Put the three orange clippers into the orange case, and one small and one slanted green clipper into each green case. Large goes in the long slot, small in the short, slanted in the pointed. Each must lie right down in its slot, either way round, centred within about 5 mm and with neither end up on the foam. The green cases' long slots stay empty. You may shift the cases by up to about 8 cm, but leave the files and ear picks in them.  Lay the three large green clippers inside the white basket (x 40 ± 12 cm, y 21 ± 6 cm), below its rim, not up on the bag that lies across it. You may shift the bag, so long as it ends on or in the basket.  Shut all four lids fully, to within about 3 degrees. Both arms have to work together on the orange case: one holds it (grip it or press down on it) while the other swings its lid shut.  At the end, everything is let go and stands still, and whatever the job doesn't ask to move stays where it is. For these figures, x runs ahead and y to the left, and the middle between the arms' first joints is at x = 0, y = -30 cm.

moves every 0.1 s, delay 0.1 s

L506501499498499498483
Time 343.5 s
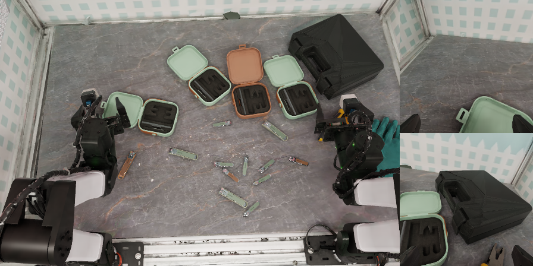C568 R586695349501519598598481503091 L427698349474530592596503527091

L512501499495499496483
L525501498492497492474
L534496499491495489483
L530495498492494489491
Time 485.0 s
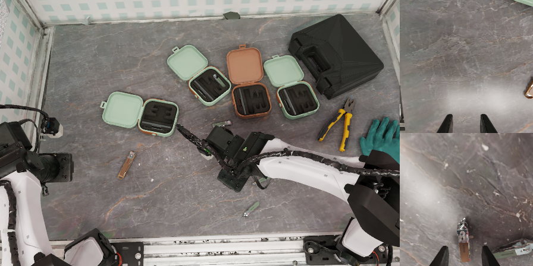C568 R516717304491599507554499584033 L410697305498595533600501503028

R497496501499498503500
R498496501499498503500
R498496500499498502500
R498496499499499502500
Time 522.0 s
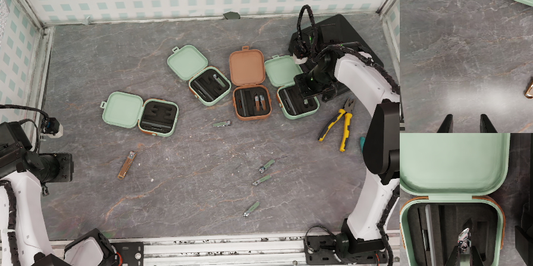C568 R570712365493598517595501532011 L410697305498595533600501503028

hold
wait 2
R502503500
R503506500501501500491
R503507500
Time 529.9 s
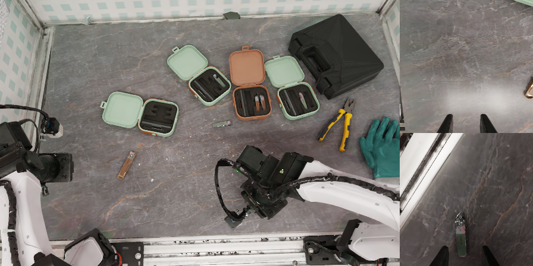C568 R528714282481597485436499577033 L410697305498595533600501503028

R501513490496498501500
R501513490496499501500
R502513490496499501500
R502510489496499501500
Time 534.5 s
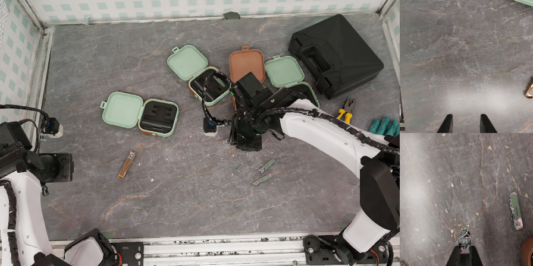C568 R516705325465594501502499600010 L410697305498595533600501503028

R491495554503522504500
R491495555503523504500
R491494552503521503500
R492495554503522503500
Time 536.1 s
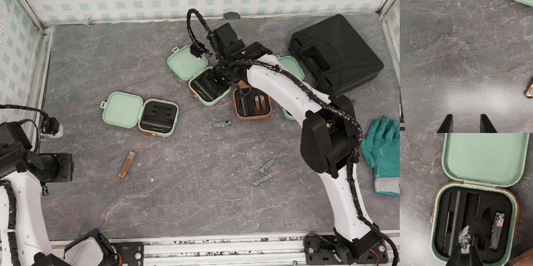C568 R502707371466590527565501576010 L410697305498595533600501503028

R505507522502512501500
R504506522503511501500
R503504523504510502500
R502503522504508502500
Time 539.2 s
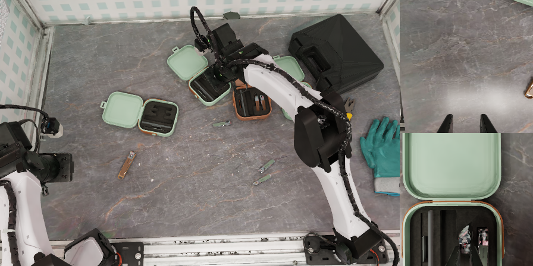C568 R503713378469589533575501566010 L410697305498595533600501503028

R502509501
R502506501
R503505501
R503505500
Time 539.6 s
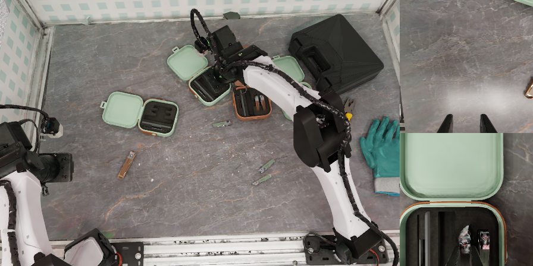C568 R503715379469589534575501566010 L410697305498595533600501503028

R503505500
R504505500
R504505499
R503503500
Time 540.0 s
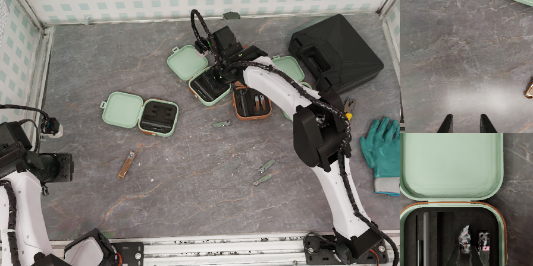C568 R503715379469589534575501566010 L410697305498595533600501503028

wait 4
R500499499500500499500
R501498498499500498500
R502498497
R503497495498500498500
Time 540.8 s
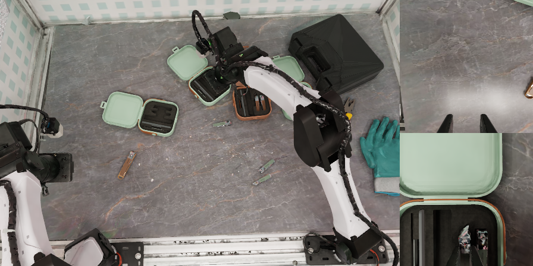C568 R504716378470589533575501566010 L410697305498595533600501503028

R503496495498500498500
R503496495497500497500
R502495496498500498500
R501494498
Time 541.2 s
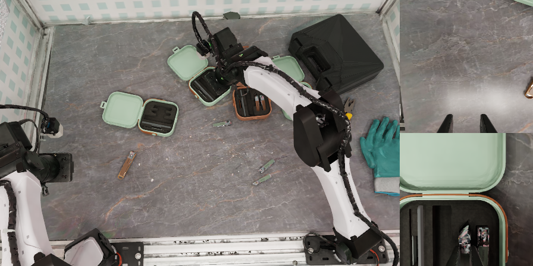C568 R505717377471591531575501566010 L410697305498595533600501503028

R501494498499500499507
R501494498499500499507
R501494499500500499505
R500494500
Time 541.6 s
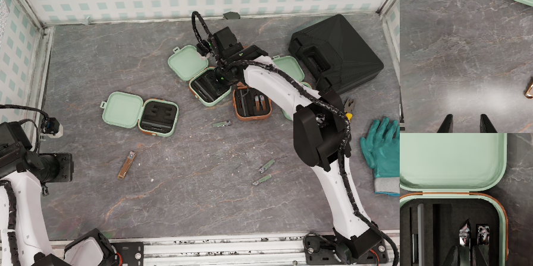C568 R505717377472591530575501566016 L410697305498595533600501503028

R500496500
R499496500
R499497500
R499498500
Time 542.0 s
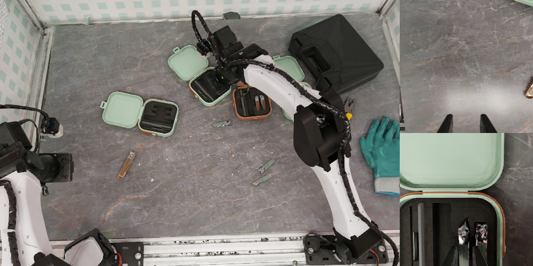C568 R505716377473591530575501566016 L410697305498595533600501503028

R499498500
R499498500
R499498500
R499498500
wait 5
R500493500 L505501501501502500505
R500488500 L511503502501505499505
R500474500 L525506504503510499506
R500461500 L536509506505514499500
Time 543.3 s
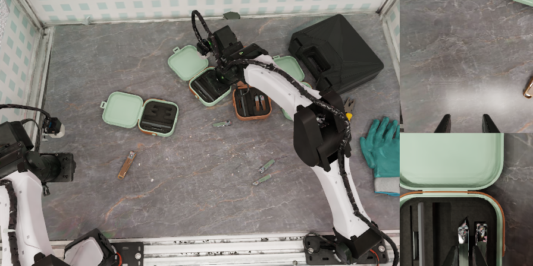C568 R506715377473591530575501566016 L412698305499595532600501500032

R501462499 L533507506505512499500
R508467493499502500506 L532507508506510498500
R515472486497504499506 L534508510506509498500
R517469485497505499500 L539510509505510498500
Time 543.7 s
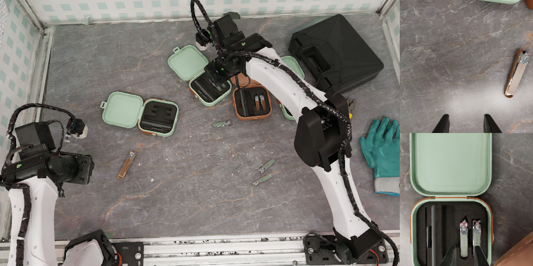C568 R505706378472591531575500566020 L423700307505594535599501484034

R526471481498507500505 L540512510506510498500
R536478476498509500505 L537513511507509498500
R540488475498509500500 L532514511507508499500
R539490481500510501505 L523514511507506499500
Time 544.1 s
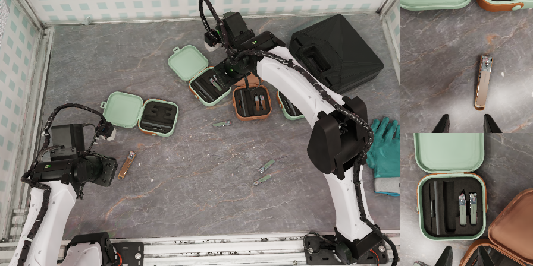C568 R513699370475592529578501563026 L436706308513592536595499469034

R536492484502510502505 L516515512506504499500
R536495482502510502500 L513518511505504499500
R537494482502509502500 L508518509504503500500
R537493483503509502500 L505516508504501500500
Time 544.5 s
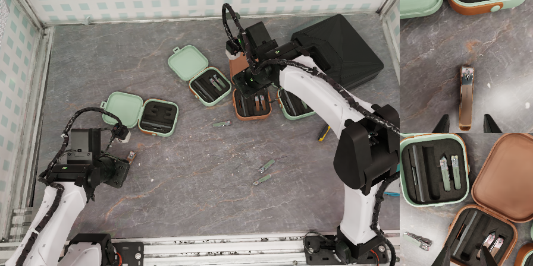C568 R526699363479593529583501556030 L442711309516591538592499462034

R537493483503509502500 L502514508504500500500
R537495481502509502500 L501510507504499500500
R537495480501509502500 L500508506503499500500
R537496480501509501500 L500505505503499500500
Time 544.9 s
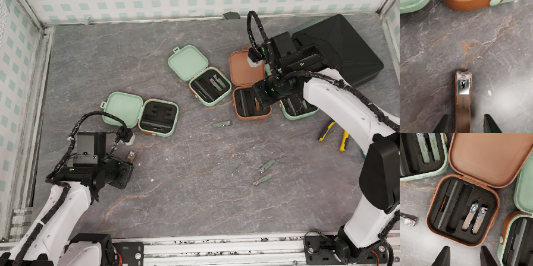C568 R537698357481593531586501551030 L443715310517591538592500460034

R537497479501509501500 L500504504
R537499478501509501500 L499503502
R537500477501509501500 L499503502
R538500477500509501500 L499503501
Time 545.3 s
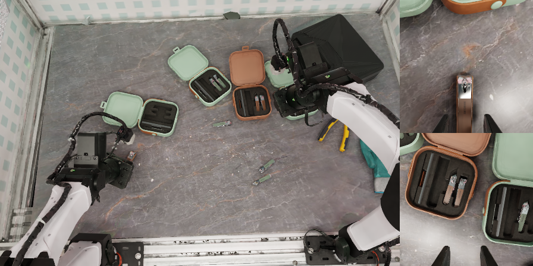C568 R551697349484593533591501542030 L443716311517590540592501460034

R538500477500508501500 L499503501
R537500476500507501500 L499502501
R536501474499507501500
R536502473499506500500
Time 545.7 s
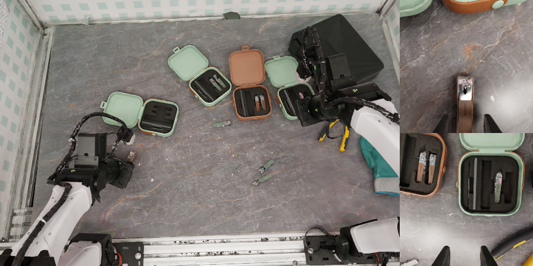C568 R563697343487593535594501533030 L443717311517590541592501461034

R535503472498505501500
R535505469497505501500
R534505469496504501500
R533505468496504501500
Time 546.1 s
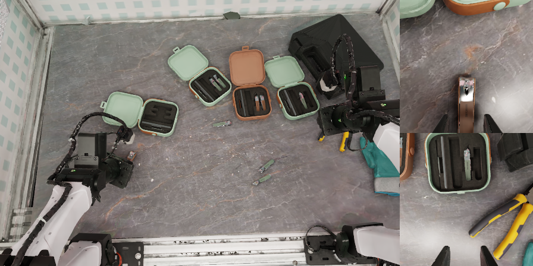C568 R578696336492592537597499523030 L443717312516590541592501461034

R532506468496504502500
R532506467496504502500
R531506467496503502500
R527506469496502502500
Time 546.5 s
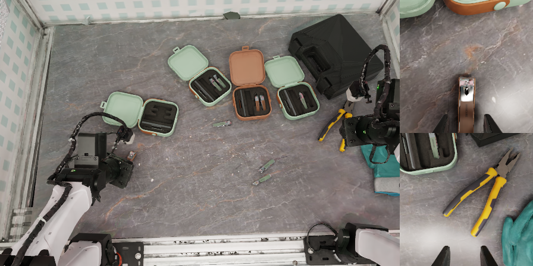C568 R591695328496593537599498515030 L443717312516590541592501461034

R522507471496501503500
R516507475496500503500
R511507479496500503500
R506507483497499503500
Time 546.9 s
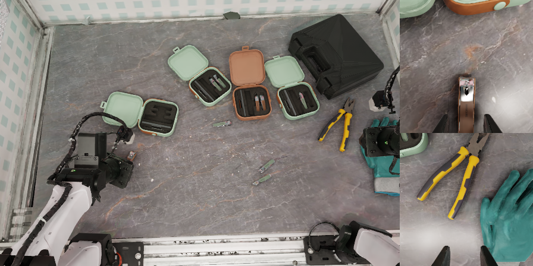C568 R602695322499593536600498509030 L443717312516590541592501461034

R504508485497499504500
R502508486497500504500
R501508488498500504500
R500508488498500504500
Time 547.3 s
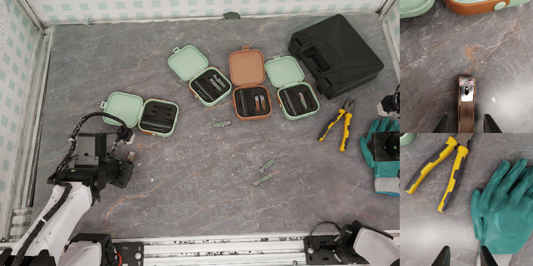C568 R606695319500594535600498507030 L443717312516590541592501461034

R500507489498501504500
R499507490498501504500
R496508492498500504500
R495509493498499504500
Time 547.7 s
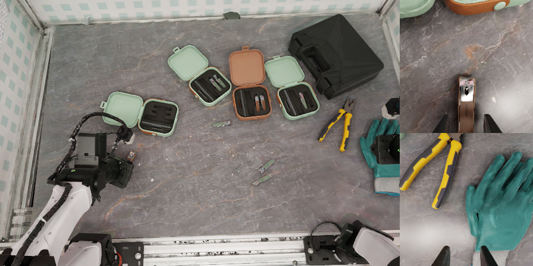C568 R608696317501594535600498505030 L443717312516590541592501461034

R494508494499499504500
R494507495499499504500
R494506495499500504500
R494505496499500504500
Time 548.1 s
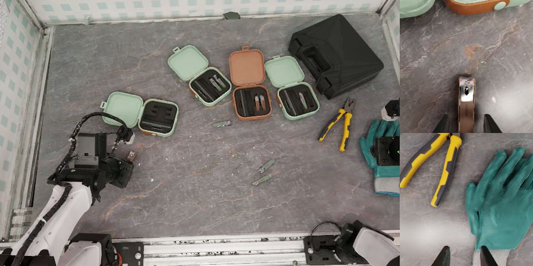C568 R608697316500594534600498505030 L443717312516590541592501461034

R494505496499500504500
R495504497500500503500
R496502498
R498501498
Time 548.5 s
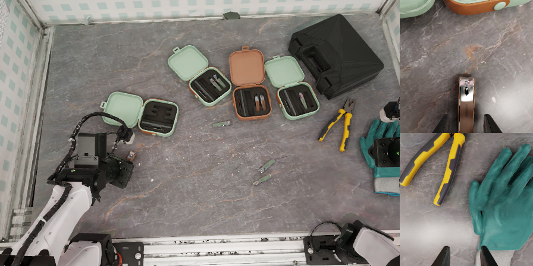C568 R607698316498594534600500506030 L443717312516590541592501461034

hold
hold
hold
hold
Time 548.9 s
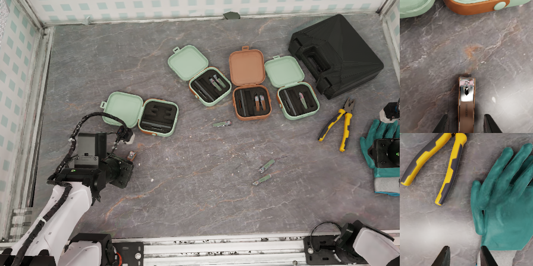C568 R606698315497594534600501506030 L443717312516590541592501461034

L500501498500500500474
L499502497499500500474
L499502498499500500487
L499501498499500500494
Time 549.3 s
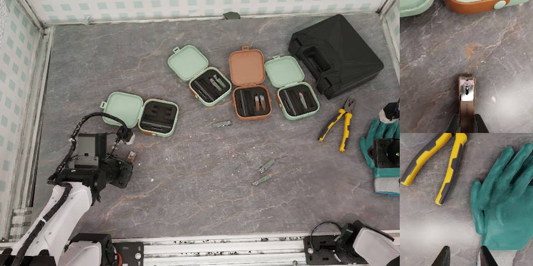C568 R606698315497594534600501506030 L443717311516590541592501461015

L500501498500500500494
L500501498499500500494
L500495498
L500489498
L500474498
L500460500
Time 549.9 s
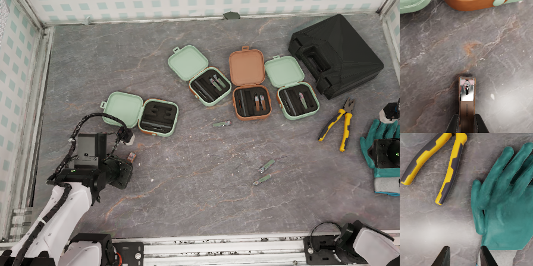C568 R606698315497594534600501506030 L443717311516590540592501461016

L508455508503498500490
L515461511503496500490
L526478513501494500504
L532488517501491499500
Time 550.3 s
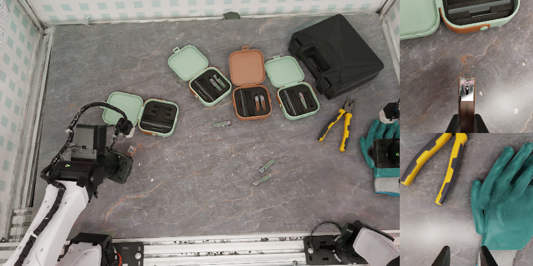C568 R606698315497594534600501506030 L446705312516590541592501461015

L532492522502489499500
L533490529505488499490
L535485536508487498490
L539483539510487497504
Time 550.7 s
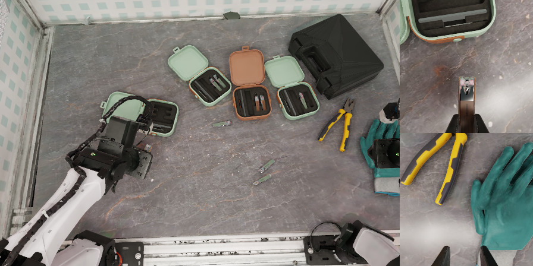C568 R606698315497594534600501506030 L456707313514592536593500463016

L528484532509488497500
L529485531509488497500
L532485532509488497490
L539486535509489497490
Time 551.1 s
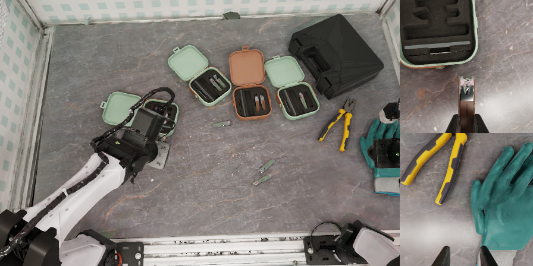C568 R606698315497594534600501506030 L467706320510591539596502471016

L531486530508491497504
L530486530508490497500
L533486530508490497500
L540487533508490497490
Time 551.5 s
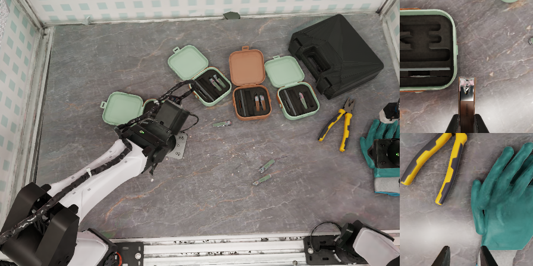C568 R606698315497594534600501506030 L476706326508591542597502476016

L532489525507492498490
L530488525506491498504
L532488526506490498500
L539488530506490498500
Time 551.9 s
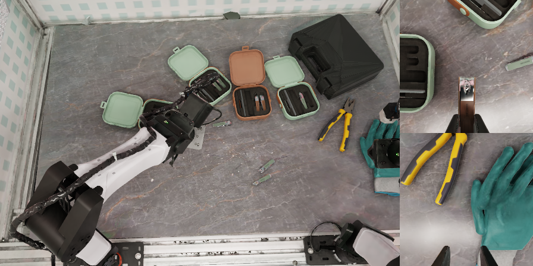C568 R606698315497594534600501506030 L487705332506589544598502481015

L529492521505492499490
L527493519504492500490
L527493520504491500504
L536491526505490500500
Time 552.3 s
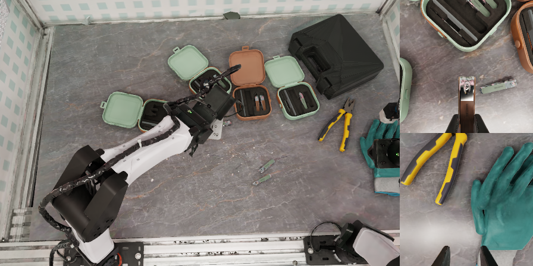C568 R606698315497594534600501506030 L499704339504588547599501488016

L527493520504492500500
L526494518504492500490
L526494518503491501490
L534494524504491501504
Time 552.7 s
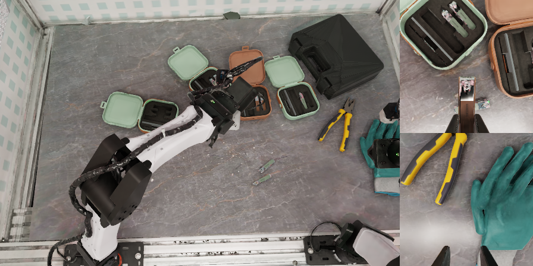C568 R606698315497594534600501506030 L508704344503587549600501493016

L525496518504492501500
L523501514503492502490
L521502514502492502490
L526501519503492501504
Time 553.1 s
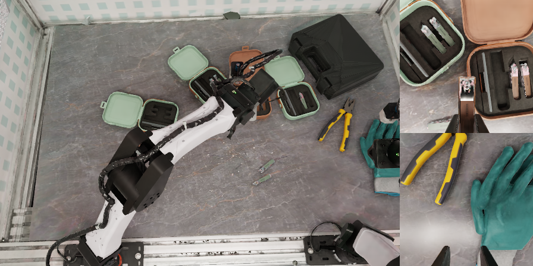C568 R606698315497594534600501506030 L520704351500586551600500500016

L521503516503493502500
L514506510502493503490
L509506508502493503490
L506506507502494503504
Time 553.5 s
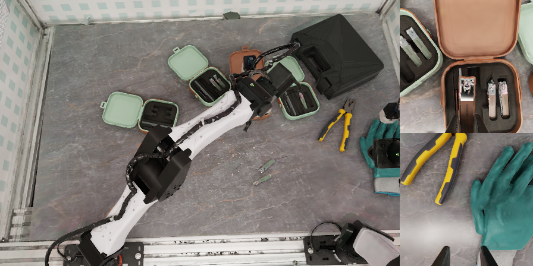C568 R606698315497594534600501506030 L528706356499586551600499505016

L504506506503495503500
L503505506503495502490
L504504505503496502490
L504502506503496502504
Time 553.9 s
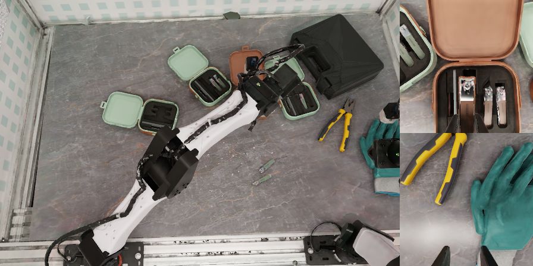C568 R606698315497594534600501506030 L530708357496586551600500508016

L503503505503497502500
L500505504503497502490
L499504503503498502490
L499503503503498502504
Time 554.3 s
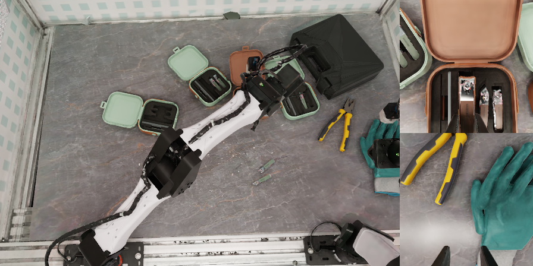C568 R606698315497594534600501506030 L532710358495586551600500509016

L499503503503498502500
L499502503503498502490
L499503503503498502490
L499502503503499502504
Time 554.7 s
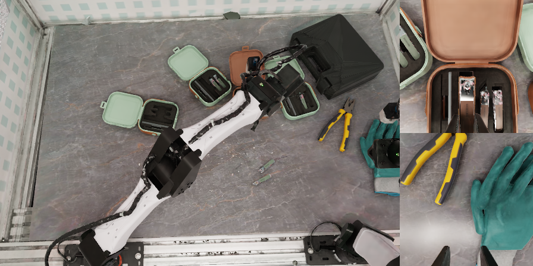C568 R606698315497594534600501506030 L531709358495586552600500510016

L500503503502499501500
L500503503502499501490
L500502502
L501500501501500500504
